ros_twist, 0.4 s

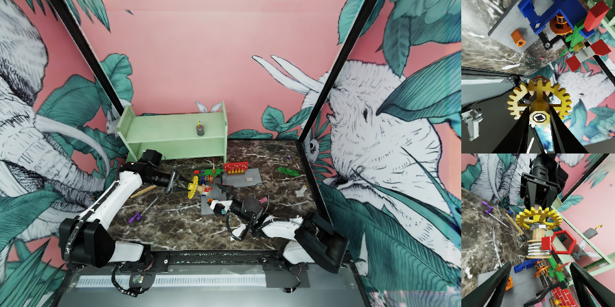R 229 10 192, 51 86 -2, 66 -38 66, 85. L 254 119 224, 2 -86 -51, 85 -25 46, 28. Camera -106 -46 891, 63 -2 -77, -1 -100 2

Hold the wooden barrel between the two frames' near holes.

right_twist: {linear: {x: 0.012, y: 0.037, z: -0.006}, angular: {x: -0.01, y: 0.01, z: 0.01}}
right_gripper: {position: 0.085}
left_twist: {linear: {x: 0.000, y: -0.001, z: -0.001}, angular: {x: -0.01, y: 0.00, z: 0.00}}
left_gripper: {position: 0.000}
